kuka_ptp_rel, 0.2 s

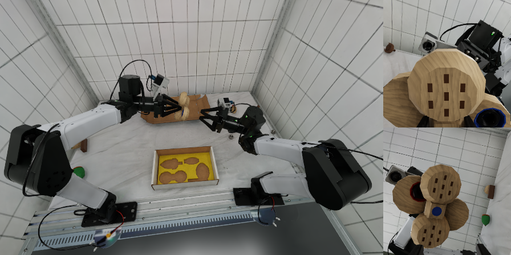R joints 22 66 22 54 -50 86, 261 -95 259, 39 91 12, 24 3 -97, 46. L joints -25 86 65 1 67 2, 286 2 294, -5 -99 -14, -96 1 29, 28. Camera -164 -1 675, 66 -7 -75, -11 -99 0

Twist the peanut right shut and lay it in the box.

R: PTP_REL {A1 1.44, A2 2.30, A3 1.37, A4 4.37, A5 0.18, A6 5.74}
R: GRIP(46.3)
L: PTP_REL {A1 -0.07, A2 0.15, A3 0.22, A4 -0.32, A5 -0.09, A6 0.17}
L: GRIP(17.1)
